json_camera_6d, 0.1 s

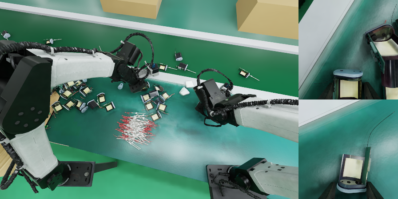R 262 39 576, 29 1 96, 80 54 -25, 41. L -25 -67 627, 46 22 86, 32 86 -39, 41. Camera 557, -1 -41 -91
{"right": {"position": [0.262, 0.039, 0.576], "rotation": [0.523, -0.839, -0.148, 0.801, 0.543, -0.250], "gripper": 0.041}, "left": {"position": [-0.025, -0.067, 0.627], "rotation": [0.830, -0.455, -0.321, 0.320, 0.862, -0.394], "gripper": 0.041}}

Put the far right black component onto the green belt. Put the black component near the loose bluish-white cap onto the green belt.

{"right": {"position": [0.262, 0.037, 0.570], "rotation": [0.520, -0.842, -0.147, 0.801, 0.540, -0.259], "gripper": 0.036}, "left": {"position": [-0.026, -0.069, 0.620], "rotation": [0.834, -0.452, -0.315, 0.320, 0.863, -0.392], "gripper": 0.036}}
